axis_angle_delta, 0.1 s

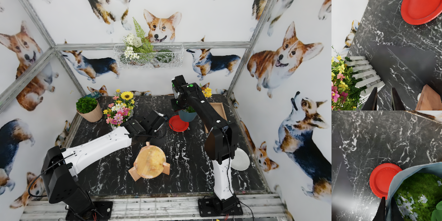R 476 -137 179, 41 9 -91, 29 -96 4, 8. L 346 27 179, 69 -1 -73, -62 -52 -58, 20. Camera -60 -50 794, 64 -1 -77, -2 -100 0

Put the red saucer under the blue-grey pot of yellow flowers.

right position: 0.2 1.6 -0.5; rotation: 0.01 0.19 -0.98 2.6; gripper: 0.0
left position: -0.7 4.2 1.3; rotation: -0.57 0.59 0.57 7.2; gripper: 2.0
